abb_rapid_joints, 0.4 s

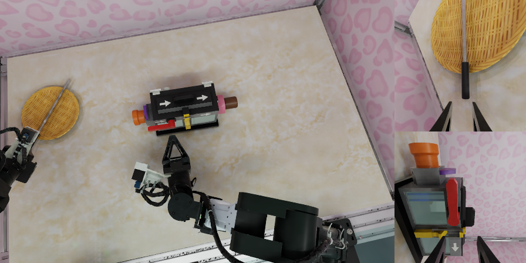R joints 66 128 52 76 68 -90, 325 29 115, 100 -4 -1, 1 -2 100, 37. L joints 26 102 50 2 15 63, 402 454 56, 67 6 -74, -49 -72 -49, 23. Camera 156 3 767, 27 -6 -96, -21 -98 0
T_ROB_R: MoveAbsJ [65.9,128.0,52.0,76.3,67.5,-89.6], vmax, fine, tool0;
T_ROB_R: g_MoveTo 37.3;
T_ROB_L: MoveAbsJ [26.3,102.0,50.3,2.3,14.7,63.1], vmax, fine, tool0;
T_ROB_L: g_MoveTo 23.5;

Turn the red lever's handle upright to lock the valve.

T_ROB_R: MoveAbsJ [62.1,131.5,55.0,77.9,64.3,-90.5], vmax, fine, tool0;
T_ROB_R: g_MoveTo 35.9;
